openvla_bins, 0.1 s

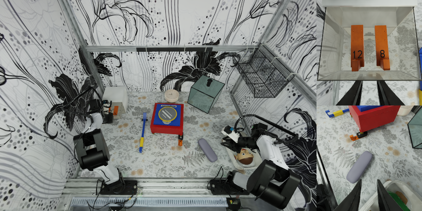R 390 213 813, -55 18 81, 56 -64 52, 36. L -335 91 938, 0 15 99, 100 -3 1, 27. Camera 901, -1 -63 -77

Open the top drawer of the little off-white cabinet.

128 128 128 128 128 128 94 128 126 127 131 128 128 52
